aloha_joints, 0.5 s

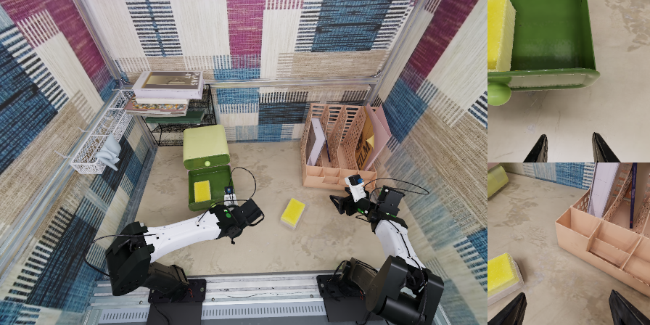R joints -29 60 30 -12 -46 -33, 298 -334 147, 79 38 -48, 42 -91 -1, 80. L joints -58 81 54 -43 -37 -59, 240 105 125, 63 8 -77, 12 -99 -1, 41. Camera -128 55 880, 64 0 -77, -3 -100 -2
[-1.016, 1.420, 0.950, -0.757, -0.641, -1.026, 0.44, -0.510, 1.046, 0.526, -0.204, -0.804, -0.570, 0.85]

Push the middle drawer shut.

[-0.799, 1.434, 0.808, -0.246, -0.763, -0.671, 0.43, -0.510, 1.046, 0.526, -0.204, -0.804, -0.570, 0.85]
